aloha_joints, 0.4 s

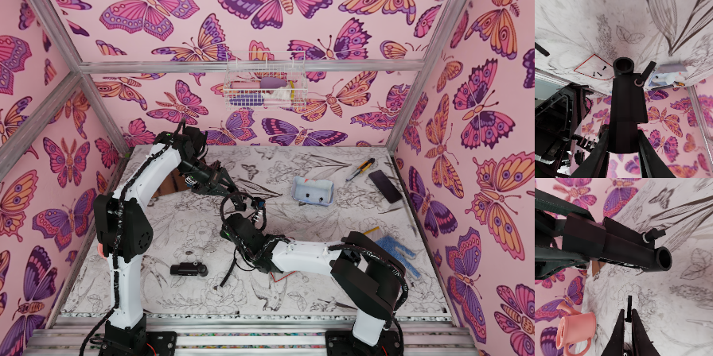R joints 58 100 57 11 24 68, 317 65 130, 75 43 -50, -6 -71 -70, 7. L joints -16 125 121 -81 48 -92, 387 64 188, -15 -74 -66, 97 -25 6, 30. Camera -116 -51 884, 62 0 -78, 0 -100 -1
[-0.282, 2.186, 2.114, -1.405, 0.838, -1.610, 0.33, 1.015, 1.751, 1.003, 0.190, 0.427, 1.187, 0.07]

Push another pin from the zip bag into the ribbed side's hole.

[-0.282, 2.186, 2.114, -1.405, 0.838, -1.610, 0.00, 1.014, 1.746, 1.010, 0.196, 0.438, 1.183, 0.00]
